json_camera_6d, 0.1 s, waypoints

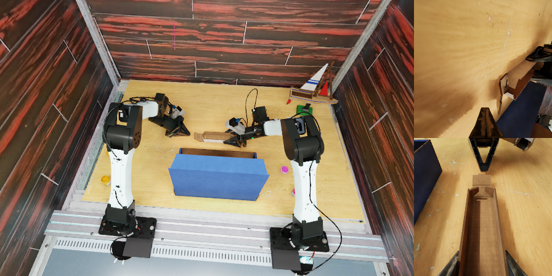R 89 0 1042, -90 19 40, 7 -83 55, 44. L -89 -20 1042, 74 41 54, 67 -39 -63, 0. Camera 883, 1 -55 -84
{"right": {"position": [0.089, 0.000, 1.042], "rotation": [-0.438, -0.520, -0.733, 0.066, -0.832, 0.551], "gripper": 0.044}, "left": {"position": [-0.089, -0.020, 1.042], "rotation": [0.042, -0.824, 0.564, 0.671, -0.395, -0.627], "gripper": 0.000}}

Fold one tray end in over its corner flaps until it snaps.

{"right": {"position": [0.089, 0.000, 1.042], "rotation": [-0.442, -0.520, -0.731, 0.061, -0.830, 0.554], "gripper": 0.042}, "left": {"position": [-0.081, -0.011, 1.047], "rotation": [0.072, -0.825, 0.560, 0.631, -0.397, -0.666], "gripper": 0.001}}
